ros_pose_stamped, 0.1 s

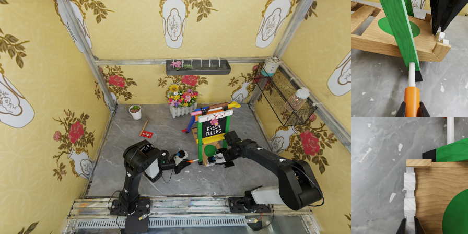R 210 -169 64, 5 43 -90, 96 23 16, 10. L 222 -6 43, 22 -93 -29, -97 -25 8, 16. Camera -140 64 889, 65 0 -76, -1 -100 -1
right_pose: {position: {x: 0.2098, y: -0.1688, z: 0.0638}, orientation: {x: -0.588, y: -0.778, z: -0.192, w: 0.113}}
right_gripper: {position: 0.0101}
left_pose: {position: {x: 0.2222, y: -0.0057, z: 0.0433}, orientation: {x: 0.649, y: -0.473, z: 0.451, w: 0.389}}
left_gripper: {position: 0.0158}

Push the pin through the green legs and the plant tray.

right_pose: {position: {x: 0.2090, y: -0.1681, z: 0.0625}, orientation: {x: -0.583, y: -0.778, z: -0.200, w: 0.125}}
right_gripper: {position: 0.0083}
left_pose: {position: {x: 0.2220, y: -0.0078, z: 0.0445}, orientation: {x: 0.653, y: -0.476, z: 0.445, w: 0.385}}
left_gripper: {position: 0.0005}
